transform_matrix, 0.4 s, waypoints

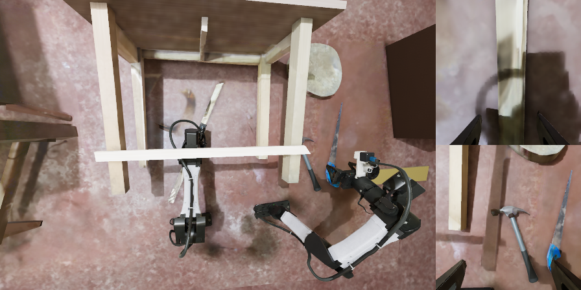R 273 -395 306, 46 -1 -89, -3 -100 0, 92. L 424 155 25, 24 -13 -96, -49 -87 -1, 58. Camera 463 147 944, -8 -11 -99, -11 -99 12
right matrix: 0.887 -0.029 0.460 0.273 -0.028 -1.000 -0.010 -0.395 0.460 -0.004 -0.888 0.306; gripper: 0.092
left matrix: 0.839 -0.488 0.242 0.424 -0.471 -0.873 -0.129 0.155 0.274 -0.006 -0.962 0.025; gripper: 0.058

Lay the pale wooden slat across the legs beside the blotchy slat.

right matrix: 0.887 -0.029 0.461 0.273 -0.028 -1.000 -0.010 -0.395 0.461 -0.004 -0.887 0.306
left matrix: 0.845 -0.488 0.217 0.414 -0.473 -0.873 -0.121 0.156 0.249 -0.001 -0.969 0.017
